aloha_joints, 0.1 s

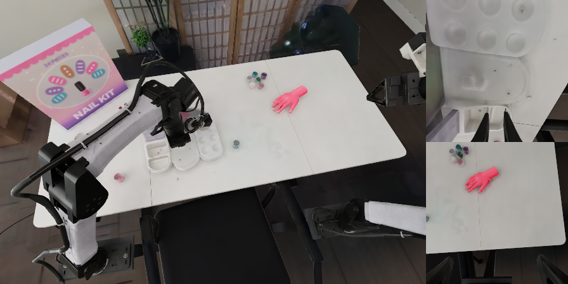R joints -14 76 100 -85 -6 -10, 269 -445 326, 49 0 -87, -2 -100 -1, 92. L joints -42 126 115 -78 3 34, 319 105 114, -1 -6 -100, -97 -25 2, 15. Camera 14 39 724, 43 -6 -90, -14 -99 0
[-0.734, 2.193, 2.002, -1.354, 0.055, 0.595, 0.16, -0.241, 1.334, 1.741, -1.488, -0.108, -0.182, 1.00]

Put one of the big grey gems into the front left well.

[-0.594, 2.058, 1.724, -1.232, 0.007, 0.856, 0.16, -0.241, 1.334, 1.741, -1.488, -0.108, -0.182, 1.00]
